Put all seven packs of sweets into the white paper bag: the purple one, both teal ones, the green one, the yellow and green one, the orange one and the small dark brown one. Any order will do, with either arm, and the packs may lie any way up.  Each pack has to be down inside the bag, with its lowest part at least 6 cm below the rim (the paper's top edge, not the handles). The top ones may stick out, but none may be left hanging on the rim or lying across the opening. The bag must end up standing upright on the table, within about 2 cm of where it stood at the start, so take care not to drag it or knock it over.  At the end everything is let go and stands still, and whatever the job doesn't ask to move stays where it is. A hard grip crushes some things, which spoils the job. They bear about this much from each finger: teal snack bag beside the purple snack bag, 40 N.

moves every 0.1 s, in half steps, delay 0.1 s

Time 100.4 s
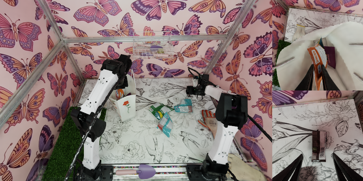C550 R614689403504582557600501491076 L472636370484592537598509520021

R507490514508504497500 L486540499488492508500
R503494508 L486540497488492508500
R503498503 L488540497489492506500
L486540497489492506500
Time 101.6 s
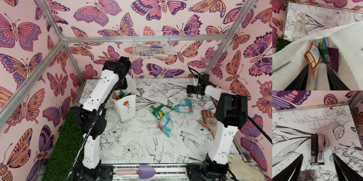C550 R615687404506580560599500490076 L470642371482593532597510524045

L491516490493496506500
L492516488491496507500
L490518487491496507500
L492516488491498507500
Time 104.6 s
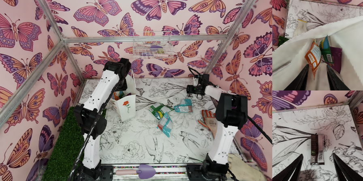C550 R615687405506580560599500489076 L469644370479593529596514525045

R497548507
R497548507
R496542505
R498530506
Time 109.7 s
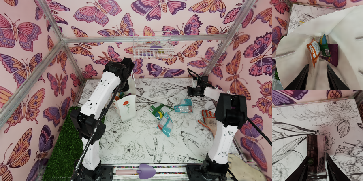C550 R613688403503580560600502492041 L473637364479591536596513524045

R486372492521486502500 L513442473519498495500
R485372490521484502500 L520440465519500490500
R483372484521484502500 L531440461520500488500
R480362479522482504500 L543440452520504487500
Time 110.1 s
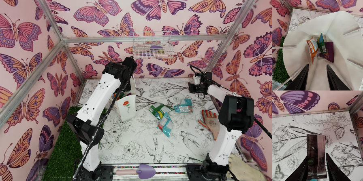C550 R611678401499577563600504496041 L477631360481589541597510523045

R483372484523484503500 L535446460518502488500
R474376474526482504500 L540452460515504484500
R465382462528478505500 L547460458512506481500
R457384451530476506500 L558462452509508478500
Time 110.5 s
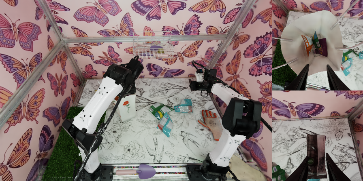C550 R608667398494574567600506503041 L484626353488588547598504518045

R466390467531480504500 L551466460508508480500
R458394466535478503500 L554470461503510475507
R452406459539476505500 L559476461500514474507
R442414445539472505500 L569478457497518469500
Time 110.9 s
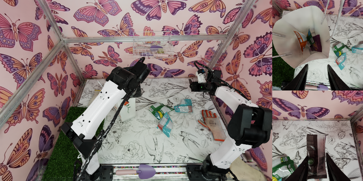C550 R602660389485569570599510511041 L493624347496588547599499511051

R450412463537476504500 L560476464500516472500
R444406467543474504500 L559476465499518471506
R440410461545474505500 L559476472497518469506
R432420443545472505500 L565478472496522468500
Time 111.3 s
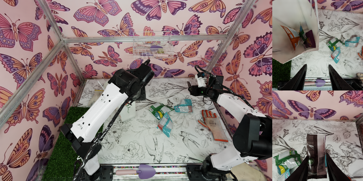C550 R596657382478564574597512519041 L500624342505589545600492503055

R443418460542476504500 L557478476499520471500
R444412462543474504500 L555476477499522471505
R443416460545474505500 L556476479497526471505
R434424444545472505500 L560472479496528468500
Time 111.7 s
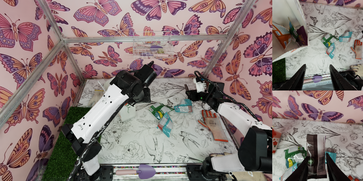C550 R588654372468555577594513530041 L508625339517591539598483495061

R443426454542474504500 L552472482499524471500
R442420455543474504500 L552472482499526471500
R441422453545474507500 L553474485499528471500
R434428439545472507500 L559474483497532469500
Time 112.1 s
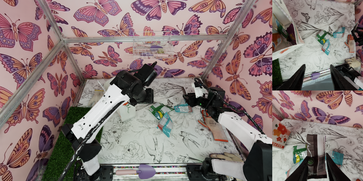C550 R580652364459547578591513539041 L512625337527590533596476487061

R446430452540476507500 L550474488499526471500
R446426452540478507500 L549474490499526471508
R444428447542478508500 L551474490497528471508
R434432433541474510500 L555476492496532468500
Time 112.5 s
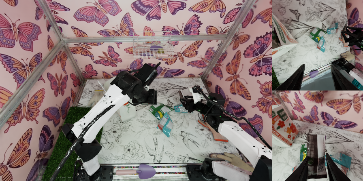C550 R572649356450538578586510550041 L518624334538589527592468477067

R450434448538478509500 L546478497498526473500
R452432448538478509500 L549480502498526473500
R448434442539478511500 L551482501496528473500
R438438430539476511500 L555478503497532469500
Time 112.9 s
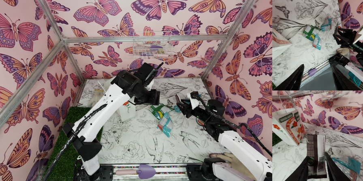C550 R564647347442528576580507559041 L522624332547587518586460468069

R451440444537480510500 L548472504499526470500
R457438451537482510500 L546464503502526468507
R462442455534486512500 L544462503502524468507
R462446450532484511500 L543462504501524470500
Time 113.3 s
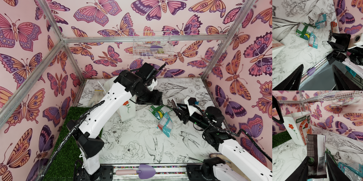C550 R556645338433520571573504568041 L526626332554584509580453462073

R470444458532488511500 L541464506503522471500
R478444468530492510500 L536464506502520473500
R483450474527494509500 L532466502503518475500
R490452481525498508500 L528466505504514478500
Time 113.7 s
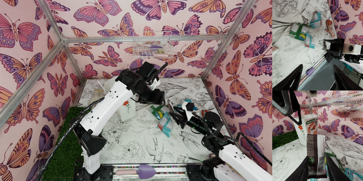C550 R549643331426513566567501574041 L529625332559580502573447457075

R498454488523500507500 L531466504503516475500
R503458493520502508500 L535464505502520473500
R505458493519502507500 L536464506500522472500
R505460493519502507500 L539464505501524470500
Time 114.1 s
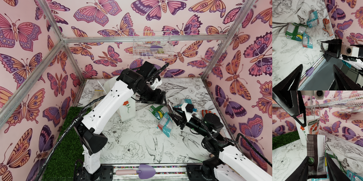C550 R549642331426512566567500575041 L531625332562578499569444454075

R503460493519500507500 L537466500499524471500
R502460494517500507500 L527466496499520476500
R502462494517500507500 L520466497502514479500
R502460494517500507500 L512468496500510483500
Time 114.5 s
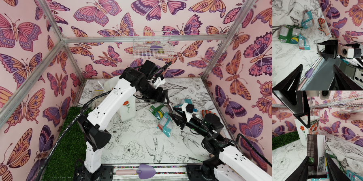C550 R549642331426511566567500574041 L535625333566574493562440449075

R502460494517500505500 L510468496502508484500
R502460494517500505500 L510468497501506486500
R502460494517500505500 L512470498501506486500
R502460494517500505500 L512468498501506486500
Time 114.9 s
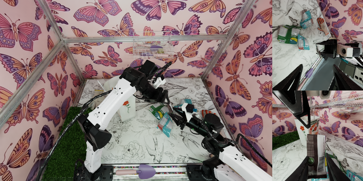C550 R549642331426511566567500574041 L535625332567574492561439449075

R502460494517500505500 L512470498501506486500
R502464494517500505500 L512470498501506486500
R501472496513500505500 L512472498501506486500
R501484498507500503500 L512472498501506486500
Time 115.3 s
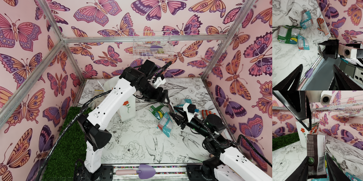C550 R549639330426506567567497574041 L535624332567574492561439449075

R500494500 L512472498501506486500
L512472498501506486500
L512472498501506486500
L509474499501504486500
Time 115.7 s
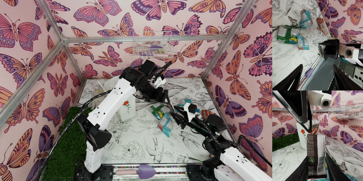C550 R549638330426505567567496574041 L535623332568573491559438448075

L507480503503504488500
L506486502503502493500
L504490501
L504490501
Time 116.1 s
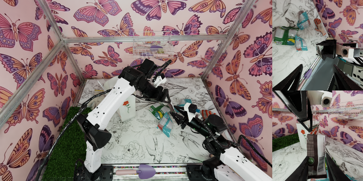C550 R549637330426504567567496574041 L536622332570571490557436448075

L504490501
L504490501
R501504498 L504490501
L504490501
L504492501
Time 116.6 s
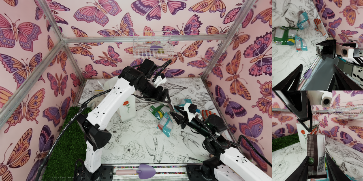C550 R549637330426504567567496574041 L536622332570570490557436448075

L504492501
L502494501
L500494500
L500496500
